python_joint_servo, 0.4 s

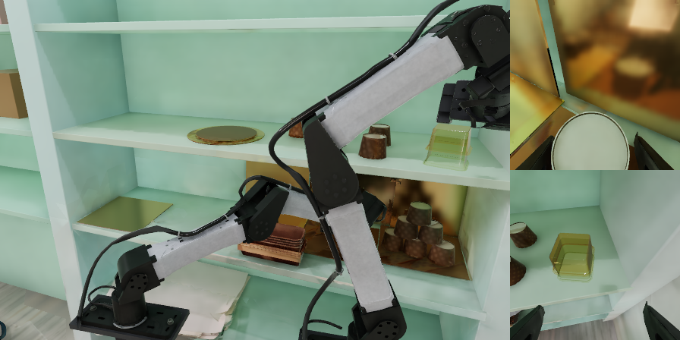R joints -82 68 105 -88 -53 -44, 161 -397 425, 85 -26 -47, -29 -96 0, 90. L joints -51 168 143 -20 -66 -42, 514 -161 33, 90 35 -28, 37 -93 1, 70. Camera -522 -154 553, 92 21 -34, 23 -97 0
right.servo_j([-1.424, 1.182, 1.828, -1.543, -0.918, -0.776])
right.gripper.move(0.090)
left.servo_j([-0.891, 2.929, 2.498, -0.352, -1.152, -0.736])
left.gripper.move(0.070)

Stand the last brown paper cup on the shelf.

right.gripper.move(0.091)
left.servo_j([-0.889, 2.917, 2.473, -0.357, -1.149, -0.735])
left.gripper.move(0.061)
